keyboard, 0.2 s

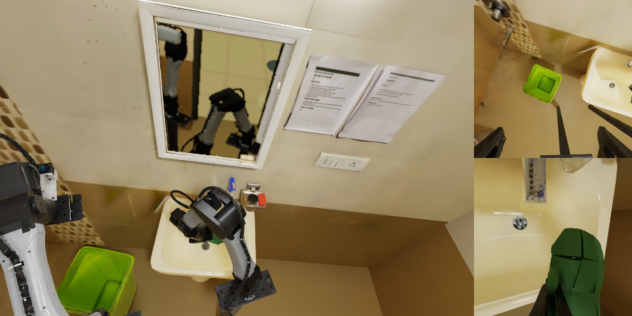R 40 1058 442, 39 88 26, 91 -41 3, 9. L -372 659 320, -16 86 48, 96 2 29, 93. Camera 1177, 12 75 65, 99 -16 0

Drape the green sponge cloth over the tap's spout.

R> d3 r1 s1 x9
